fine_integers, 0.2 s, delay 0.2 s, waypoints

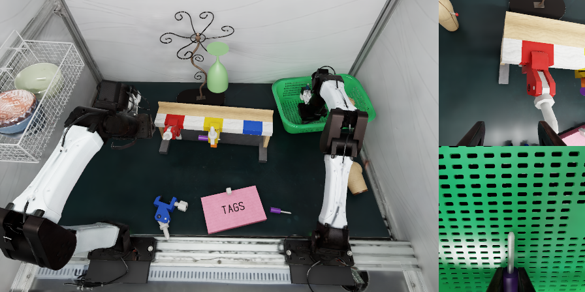R 523 -350 24, 12 2 -99, 12 -99 -1, 15. L 309 241 236, 54 -15 -83, -2 -99 17, 55. Camera -153 -1 861, 54 1 -84, 2 -100 0
52310,-35013,2375,-31165,-1824,-1954,1508,30853,24112,23627,28560,450,8364,5508

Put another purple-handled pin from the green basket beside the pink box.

51538,-32394,8386,-31159,-1755,-2118,0,30804,24015,23569,28549,414,8318,5616
